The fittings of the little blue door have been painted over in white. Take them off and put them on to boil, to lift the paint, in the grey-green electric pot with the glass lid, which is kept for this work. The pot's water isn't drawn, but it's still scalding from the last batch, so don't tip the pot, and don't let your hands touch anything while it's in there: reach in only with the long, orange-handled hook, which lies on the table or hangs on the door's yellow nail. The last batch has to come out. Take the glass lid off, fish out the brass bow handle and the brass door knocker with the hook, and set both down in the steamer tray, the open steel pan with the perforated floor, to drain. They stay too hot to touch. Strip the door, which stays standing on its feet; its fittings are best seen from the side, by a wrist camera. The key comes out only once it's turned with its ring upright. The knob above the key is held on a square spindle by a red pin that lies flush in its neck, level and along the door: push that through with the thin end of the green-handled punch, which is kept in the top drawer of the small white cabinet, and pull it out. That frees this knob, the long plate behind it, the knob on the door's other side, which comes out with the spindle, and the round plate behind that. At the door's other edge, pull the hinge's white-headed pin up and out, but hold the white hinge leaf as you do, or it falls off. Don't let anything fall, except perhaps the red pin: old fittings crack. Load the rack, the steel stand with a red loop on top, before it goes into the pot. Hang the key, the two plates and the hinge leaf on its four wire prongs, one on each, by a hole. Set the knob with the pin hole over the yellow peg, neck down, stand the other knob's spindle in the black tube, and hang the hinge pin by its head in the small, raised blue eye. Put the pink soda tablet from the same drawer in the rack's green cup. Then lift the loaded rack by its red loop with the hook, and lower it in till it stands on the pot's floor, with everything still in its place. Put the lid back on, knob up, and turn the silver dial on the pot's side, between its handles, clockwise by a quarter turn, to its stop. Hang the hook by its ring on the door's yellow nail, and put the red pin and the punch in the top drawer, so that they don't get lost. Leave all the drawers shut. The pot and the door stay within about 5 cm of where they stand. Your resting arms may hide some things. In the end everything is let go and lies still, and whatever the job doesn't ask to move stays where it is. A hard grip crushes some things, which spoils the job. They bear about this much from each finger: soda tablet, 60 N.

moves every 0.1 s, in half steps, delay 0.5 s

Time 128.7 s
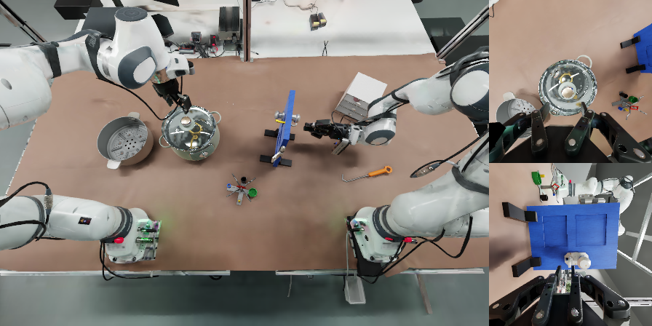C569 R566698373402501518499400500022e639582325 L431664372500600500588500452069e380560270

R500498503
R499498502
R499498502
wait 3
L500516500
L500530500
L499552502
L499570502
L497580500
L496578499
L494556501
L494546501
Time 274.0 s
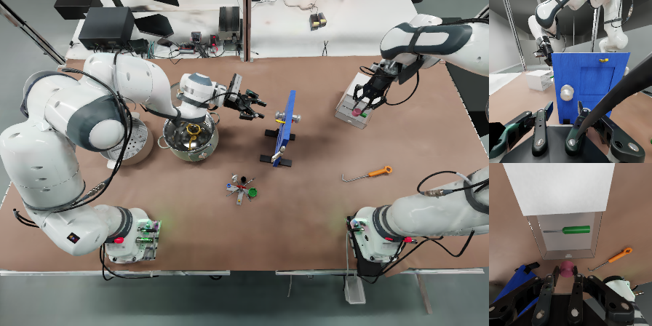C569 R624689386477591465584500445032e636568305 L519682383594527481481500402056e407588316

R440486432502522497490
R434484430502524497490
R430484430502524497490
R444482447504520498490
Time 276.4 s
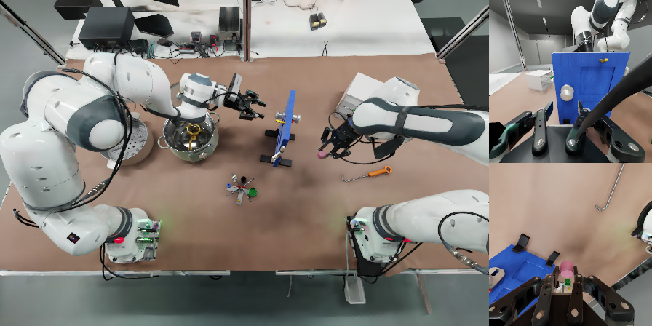C569 R577690334467592482545499411032e634561254 L519682383594527481481500402056e407588316

R429476451500516503490
R423476449500518503490
R413476442500520503490
R425476450500516503490e509512464
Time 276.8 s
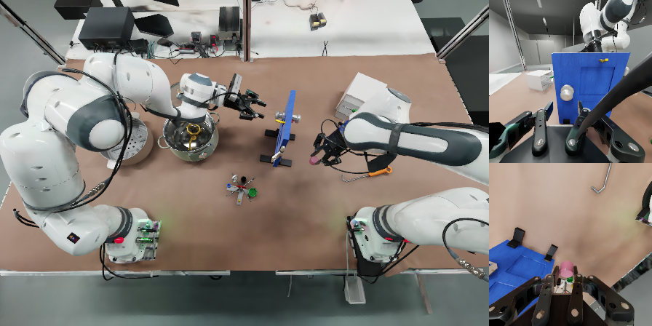C569 R568691327466593485538499407032e635562249 L519682383594527481481500402056e407588316

R423476446500516503490e507512466
R420476447501518506490
R412474441501520506490
R420474447498514506490
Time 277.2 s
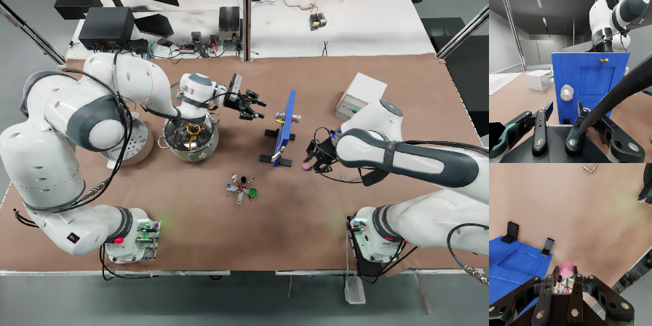C569 R559690321465593489530500405032e636563245 L519682383594527481481500402056e407588316

R422472448498512506490
R422470454495512506490
R424470455495512506490
R427472457495510506490
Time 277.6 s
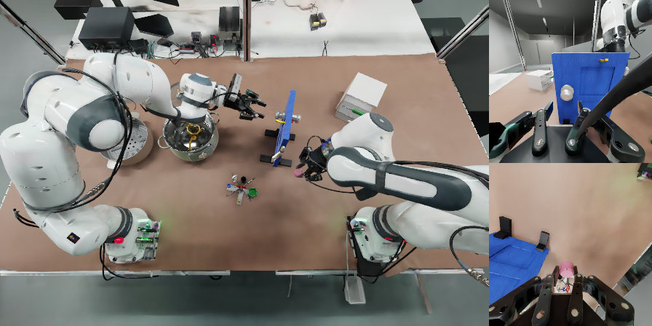C569 R551691314465593493521501402032e636564242 L519682383594527481481500402056e407588316

R433476459495508506490
R441478465495506506490
R445478467494504505490
R445478467493504507490
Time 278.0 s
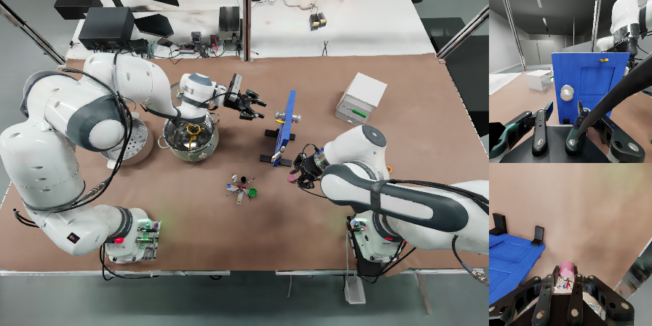C569 R544691308465594497515503401032e636564240 L519682383594527481481500402056e407588316

R443478466493504507490
R443480466493504507490
R443482463491504506490
R444482465491504506490e488498506
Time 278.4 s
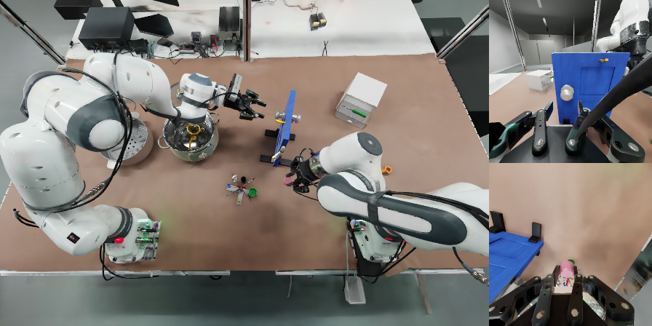C569 R540690306465594500511504401032e635565239 L519682383594527481481500402056e407588316

R449484468491502506490e488498506
R454484474491502506490
R457482481492502504490
R458480482494502505490
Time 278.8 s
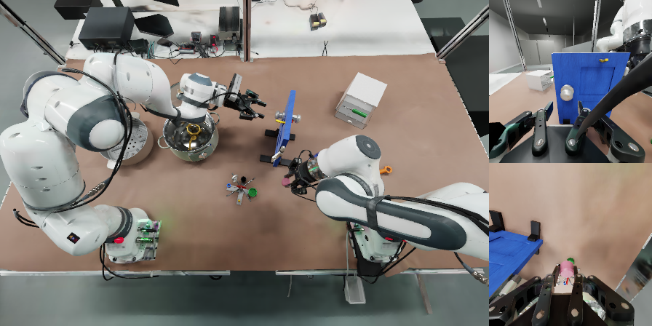C569 R538690304465594501509505400032e635565239 L519682383594527481481500402056e407588316

R458480482493500507490
R458480482493500507490
R460480481491500506490
R460480481492500504490
